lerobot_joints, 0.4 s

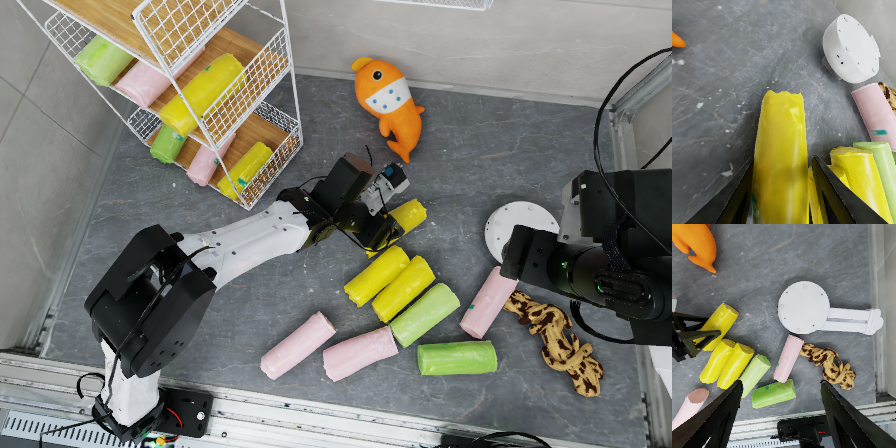R joints 10 82 85 -74 6 19, 303 -264 223, 33 -5 -94, -16 -99 -1, 79. L joints -36 127 83 -8 27 -5, 391 -73 38, 19 -70 -69, -70 -59 41, 54. Camera 150 -3 723, 31 5 -95, 15 -99 0
{"right_j1.pos": 10.3, "right_j2.pos": 82.1, "right_j3.pos": 85.1, "right_j4.pos": -74.0, "right_j5.pos": 6.4, "right_j6.pos": 19.1, "right_grip.pos": 90, "left_j1.pos": -36.0, "left_j2.pos": 126.6, "left_j3.pos": 83.4, "left_j4.pos": -8.2, "left_j5.pos": 26.8, "left_j6.pos": -4.5, "left_grip.pos": 61}

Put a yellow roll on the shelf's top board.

{"right_j1.pos": 10.3, "right_j2.pos": 82.1, "right_j3.pos": 85.1, "right_j4.pos": -74.0, "right_j5.pos": 6.4, "right_j6.pos": 19.1, "right_grip.pos": 90, "left_j1.pos": -35.7, "left_j2.pos": 125.5, "left_j3.pos": 83.0, "left_j4.pos": -10.0, "left_j5.pos": 27.1, "left_j6.pos": -4.4, "left_grip.pos": 42}
